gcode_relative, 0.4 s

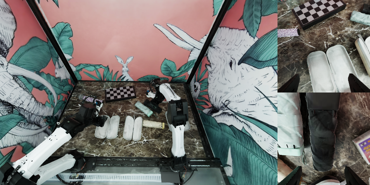R 421 -217 75, 0 0 -100, 77 -64 0, 72. L 258 190 169, 63 -22 -75, -33 -94 0, 83. Camera -119 -60 889, 63 -1 -77, 1 -100 1

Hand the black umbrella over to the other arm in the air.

T1 G91 G1 X-3.2 Y-2.3 Z-41.0 A-0.3 B-0.3 C0.5 S71.4
T2 G91 G1 X0.0 Y0.0 Z0.0 A0.0 B0.0 C0.0 S83.3
